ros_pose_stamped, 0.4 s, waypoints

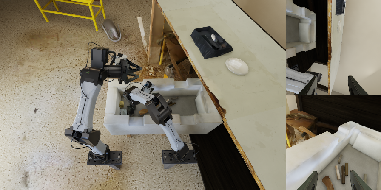R 403 -95 310, 55 -80 -24, -78 -60 18, 54. L 309 15 632, 19 -94 -29, 11 -28 96, 52. Camera -149 -1 1181, 52 -1 -86, -1 -100 0
right_pose: {position: {x: 0.4032, y: -0.0947, z: 0.3095}, orientation: {x: 0.729, y: -0.299, z: 0.515, w: 0.336}}
right_gripper: {position: 0.0542}
left_pose: {position: {x: 0.3092, y: 0.0147, z: 0.6325}, orientation: {x: 0.798, y: 0.100, z: 0.044, w: 0.593}}
left_gripper: {position: 0.0521}

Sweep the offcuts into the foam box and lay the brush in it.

right_pose: {position: {x: 0.4025, y: -0.0950, z: 0.3158}, orientation: {x: 0.728, y: -0.312, z: 0.519, w: 0.321}}
right_gripper: {position: 0.0553}
left_pose: {position: {x: 0.3090, y: 0.0147, z: 0.6326}, orientation: {x: 0.798, y: 0.100, z: 0.044, w: 0.593}}
left_gripper: {position: 0.0529}
